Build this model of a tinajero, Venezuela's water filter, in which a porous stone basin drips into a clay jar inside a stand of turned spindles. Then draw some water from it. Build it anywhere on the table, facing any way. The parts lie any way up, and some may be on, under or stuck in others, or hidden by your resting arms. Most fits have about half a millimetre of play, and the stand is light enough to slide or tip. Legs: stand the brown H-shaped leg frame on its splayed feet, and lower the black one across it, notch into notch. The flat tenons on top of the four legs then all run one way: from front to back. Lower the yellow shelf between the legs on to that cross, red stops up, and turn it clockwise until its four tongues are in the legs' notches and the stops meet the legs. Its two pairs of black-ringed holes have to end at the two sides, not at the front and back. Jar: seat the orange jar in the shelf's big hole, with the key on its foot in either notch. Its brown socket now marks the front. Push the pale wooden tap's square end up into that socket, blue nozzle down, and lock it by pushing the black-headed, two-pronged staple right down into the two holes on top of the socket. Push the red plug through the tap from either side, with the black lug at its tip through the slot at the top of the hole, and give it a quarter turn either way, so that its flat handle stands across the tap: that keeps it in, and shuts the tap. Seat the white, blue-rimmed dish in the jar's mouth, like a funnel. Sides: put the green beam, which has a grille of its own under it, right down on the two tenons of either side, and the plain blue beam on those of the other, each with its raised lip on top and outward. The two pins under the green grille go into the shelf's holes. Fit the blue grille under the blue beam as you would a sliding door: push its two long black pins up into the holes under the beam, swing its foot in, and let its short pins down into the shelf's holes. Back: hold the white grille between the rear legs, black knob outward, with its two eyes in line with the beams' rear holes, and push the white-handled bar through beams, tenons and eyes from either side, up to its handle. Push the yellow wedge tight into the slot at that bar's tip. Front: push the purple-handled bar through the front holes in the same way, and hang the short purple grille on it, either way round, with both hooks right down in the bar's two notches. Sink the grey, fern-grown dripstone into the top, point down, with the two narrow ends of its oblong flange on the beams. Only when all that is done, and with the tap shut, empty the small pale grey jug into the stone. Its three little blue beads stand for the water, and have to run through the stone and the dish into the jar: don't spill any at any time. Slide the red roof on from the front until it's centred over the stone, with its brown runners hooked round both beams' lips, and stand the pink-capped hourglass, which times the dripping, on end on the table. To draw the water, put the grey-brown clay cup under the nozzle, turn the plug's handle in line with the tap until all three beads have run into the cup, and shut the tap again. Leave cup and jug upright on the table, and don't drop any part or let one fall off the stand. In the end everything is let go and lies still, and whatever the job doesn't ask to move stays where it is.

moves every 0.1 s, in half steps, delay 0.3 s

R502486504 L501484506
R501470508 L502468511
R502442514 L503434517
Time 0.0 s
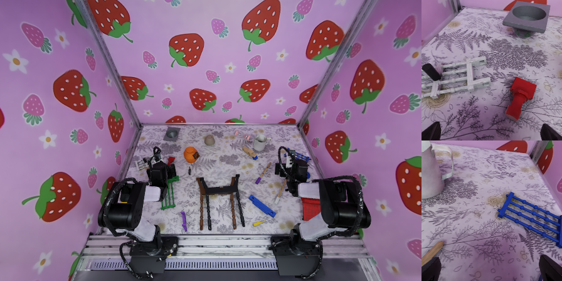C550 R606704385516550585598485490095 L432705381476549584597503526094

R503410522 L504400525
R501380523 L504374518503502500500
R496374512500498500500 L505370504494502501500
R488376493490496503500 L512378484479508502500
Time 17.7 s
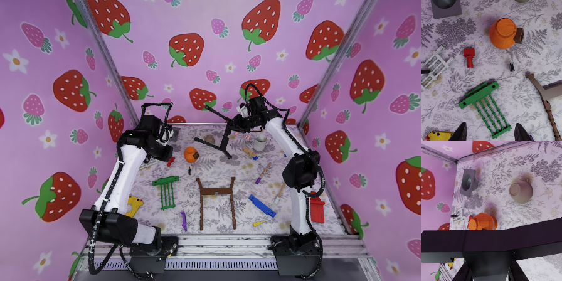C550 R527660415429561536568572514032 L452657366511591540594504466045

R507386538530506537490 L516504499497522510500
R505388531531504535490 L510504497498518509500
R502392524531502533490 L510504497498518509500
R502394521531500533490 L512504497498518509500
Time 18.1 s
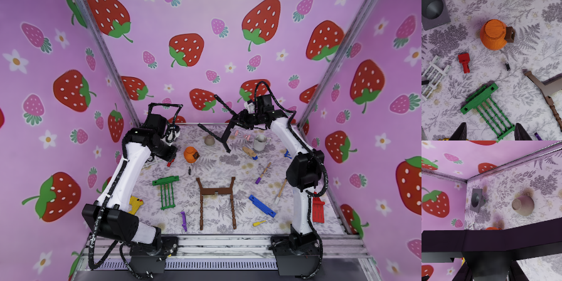C550 R532656421427552544561579507032 L456657367512591539589508454045

R505392521533500529490 L511506498498516506500
R505394521534500528490 L507506498498512506500
R504394518534498525490 L507504498498512506500
R501394516534498525490 L510504497498512506500
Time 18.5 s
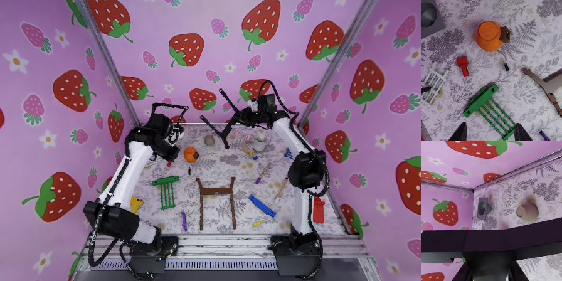C550 R533654424426547548555584503032 L458658367512592538584511448045

R502394514534498525490 L508504499499512504500
R501398513535496523490 L507502498499510504500
R498400509535494520490 L502502497498506503500
R495402506534494518490
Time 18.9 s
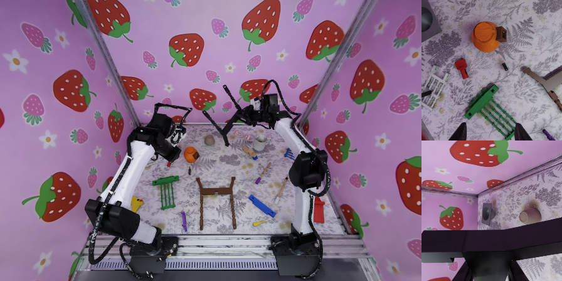C550 R535652426426543551551586501032 L459658367512592538581513443045

R492404504534492515490
R492406501534492515490
R492406501535492513490
R492406501535492513490
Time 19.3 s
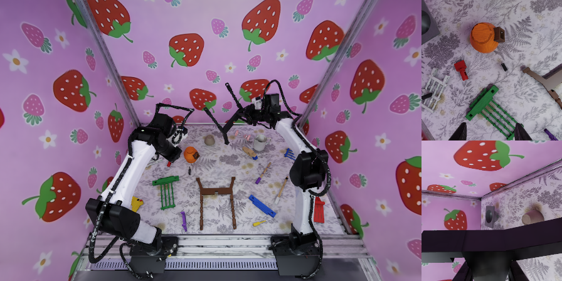C550 R536652427425542552549587500032 L460659368512592537580513442045

R492410504533494512490
R495424506532496511490
R496446512526498509490
R499468514519500504490
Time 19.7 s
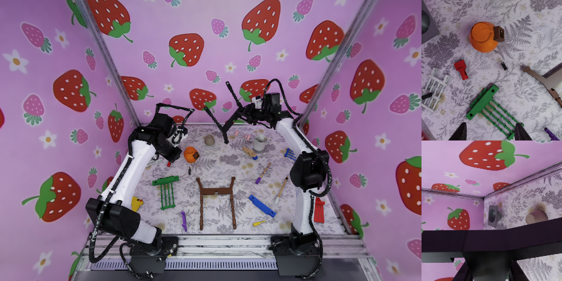C550 R535647426423537552546589505032 L460659367511592537580513441045

R501488516512502501490
R501502513506502499490
R500506510
R500508510
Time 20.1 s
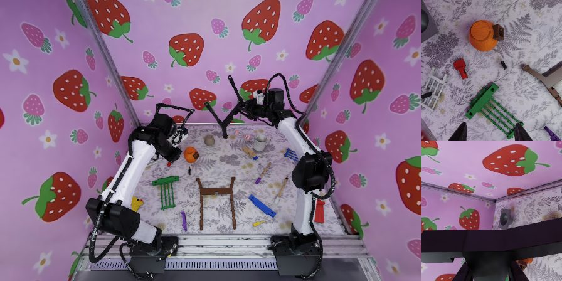C550 R535639426421529553543589514032 L460659367511593536580513441045

R501510508
R500512507
R500512507
R500512507
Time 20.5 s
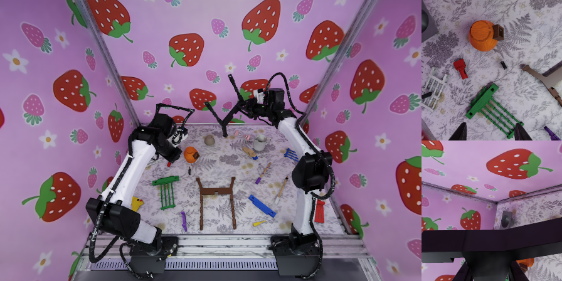C550 R535638427421528554542589516032 L460659367511593536580513441045

R501512506
R501512506
R501510506
R499510504
R499508504
hold
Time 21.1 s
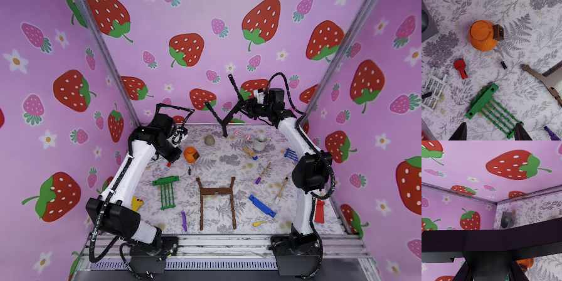C550 R535638427421528555543589516032 L460659367511593536580513441045

hold
R500494497
R500492497
R500494497
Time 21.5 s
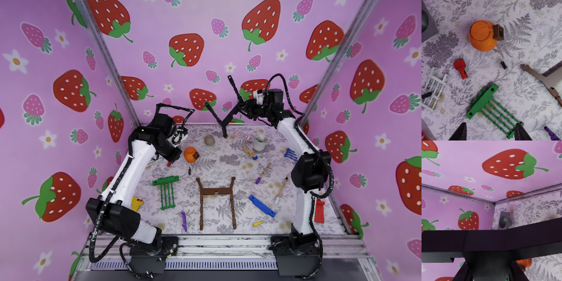C550 R535640428421529555543589514032 L460659367511593536580513441045

R500496497
hold
hold
R519486514502508514490 L516504505501514506500
R541472532503516527490 L532510507502530511500
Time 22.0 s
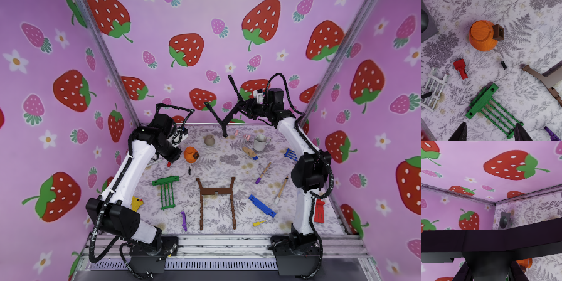C550 R535640428421529555543589515032 L460659367511593536580513441045

R550470547504522538490 L545516506504542515500
R552470551506524546490 L548518506504546518500
R512486544508520543490 L547516507504548518500
R474502535509514539490 L547520507504550518500
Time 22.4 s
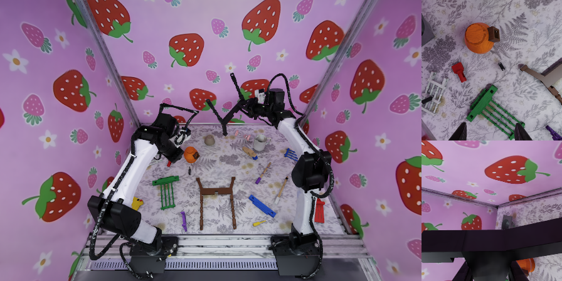C550 R539639432423523559537592512032 L464660367512593534572516432045

R458512526509510529490 L547520507506550519500
R447524518507504520490 L548520506506550519500
R462522512503504512490 L550520502506550519500
R483512510504504508490 L550522502506550519500
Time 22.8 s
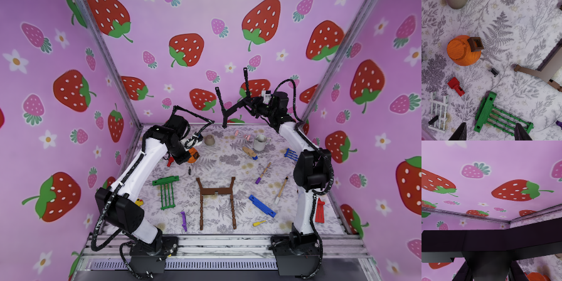C550 R541639438426509567522597512032 L472663368512594532551521417045

R498504509502506507490 L549522501507550518500
R501502506504506505490 L548522498505550516500
R502506507502506504490 L550524497505550516500
R501510506500506503490 L549528494504550518500
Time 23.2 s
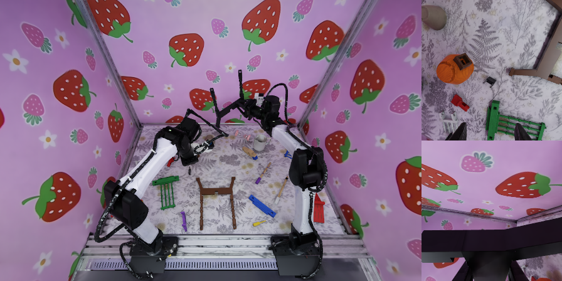C550 R535641438424505565519597513032 L481667367511595530526526407045

R502510504 L550528492504550518500
R502506504 L549528491504550518500
L548530488504550518500
L549530487505550516500
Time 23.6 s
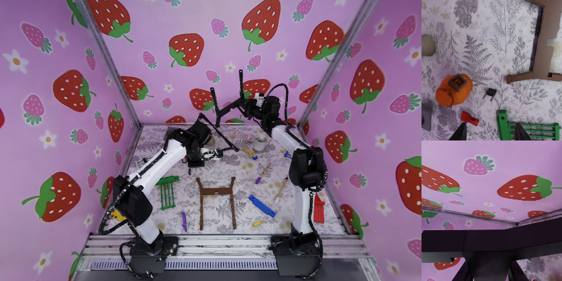C550 R536641439426504567518597513032 L490671365511595528499528404045

L549530484505550516500
L547534483504550518500
L544538480503550520500
L542542476503550520500
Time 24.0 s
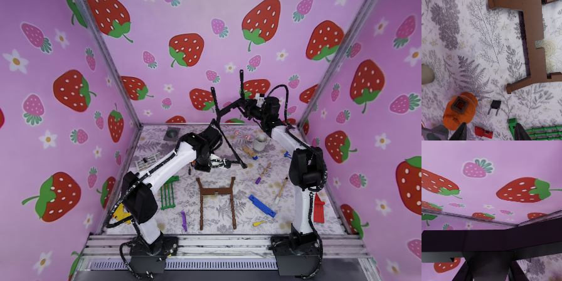C550 R536641439427504568517598514032 L499676363510596527472529408045

L541542475503550520500
L540542472503550520500
L537550467501550523500
L535554466501550523500
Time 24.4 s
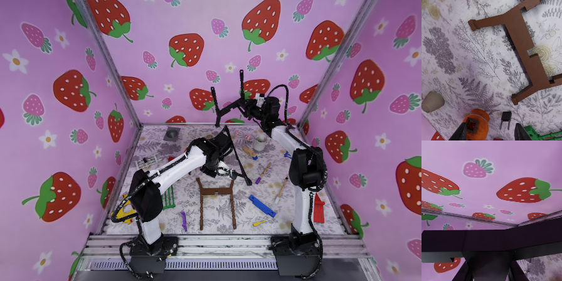C550 R536641439427504568517598514032 L507680359509596527447527420045

L532556464501550523500
L528556461501550523500
L527556460499550524500
L525556459501550526500
